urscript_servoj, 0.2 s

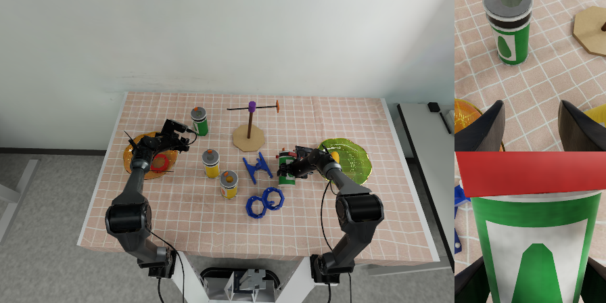R joints 8 105 -62 26 43 -13, 350 -184 58, 12 33 -94, 5 -95 -32, 67. L joints 8 94 -68 -47 37 63, 438 253 180, 60 -34 -73, -45 -89 5, 42. Camera -91 41 1034, 49 3 -87, 3 -100 -1
servoj([0.1440, 1.8267, -1.0744, 0.4624, 0.7519, -0.2229]) # right
rq_move(88) # right
servoj([0.1473, 1.6459, -1.1828, -0.8221, 0.6474, 1.1047]) # left
rq_move(149) # left

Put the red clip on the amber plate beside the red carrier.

servoj([0.2536, 1.6401, -0.8620, 0.7198, 0.3828, -0.3449]) # right
rq_move(190) # right
servoj([-0.0169, 1.6384, -1.2765, -0.7626, 0.6820, 0.9666]) # left
rq_move(147) # left
